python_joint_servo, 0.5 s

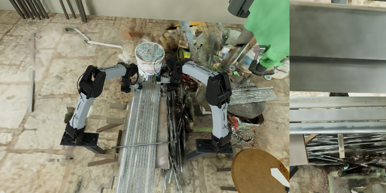R joints 32 127 105 -63 -8 -53, 367 -141 53, -1 16 -99, 100 -7 -2, 39. L joints -33 136 104 -60 -2 56, 369 165 -20, -2 6 -100, -100 -1 2, 8. Camera -184 24 850, 51 0 -86, 5 -100 2
right.servo_j([0.559, 2.223, 1.836, -1.107, -0.144, -0.931])
right.gripper.move(0.039)
left.servo_j([-0.577, 2.379, 1.809, -1.052, -0.034, 0.982])
left.gripper.move(0.008)

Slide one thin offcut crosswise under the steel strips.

right.servo_j([0.567, 2.241, 1.875, -1.121, -0.145, -0.970])
left.servo_j([-0.586, 2.384, 1.845, -1.062, -0.002, 0.996])
left.gripper.move(0.000)
